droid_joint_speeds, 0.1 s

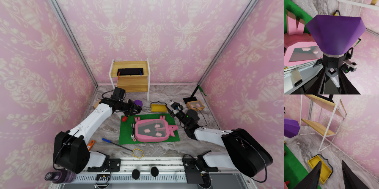R joints 22 83 21 58 -10 -25, 356 -136 188, 85 52 -7, 50 -76 42, 51. L joints -18 85 67 -41 44 -71, 293 89 207, 14 -78 -62, 59 -43 68, 30. Camera -51 64 797, 63 0 -77, 0 -100 0

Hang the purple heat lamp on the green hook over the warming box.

[0.03, 0.09, 0.05, 0.13, -0.57, -0.29, 0.40, -0.23, 0.05, -0.10, 0.61, 0.12, -0.61, 0.80]
